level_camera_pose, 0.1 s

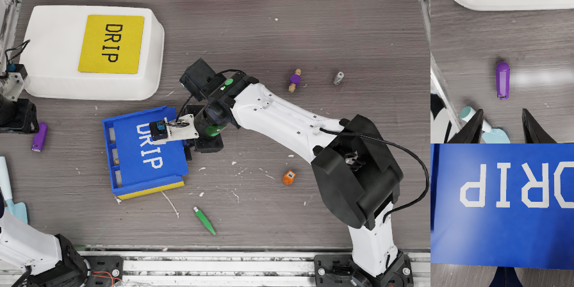R -74 787 274, -48 86 -14, -25 2 97, 0. L -436 766 307, 0 100 0, 100 0 -6, 48. Camera 851, -2 94 33, 100 2 0
R482697319452586486475502597000 L391691327500600500600500494048

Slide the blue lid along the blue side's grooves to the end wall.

R476694320449585489477499597000
